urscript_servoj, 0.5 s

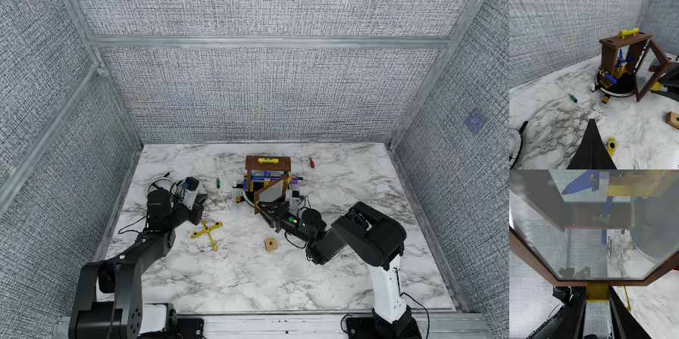R joints 38 120 39 81 -18 89, 349 34 111, 56 83 -1, 1 -2 -100, 28. L joints 2 79 29 23 34 16, 367 221 141, 76 -54 -36, -58 -82 -1, 0. Camera -119 60 885, 63 0 -78, -1 -100 0
servoj([0.6610, 2.1005, 0.6804, 1.4153, -0.3112, 1.5537]) # right
rq_move(179) # right
servoj([0.0380, 1.3755, 0.5141, 0.4050, 0.5966, 0.2767]) # left
rq_move(255) # left

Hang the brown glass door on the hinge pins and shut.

servoj([0.7942, 2.1686, 0.8433, 1.2847, 0.1406, 1.5695]) # right
rq_move(198) # right
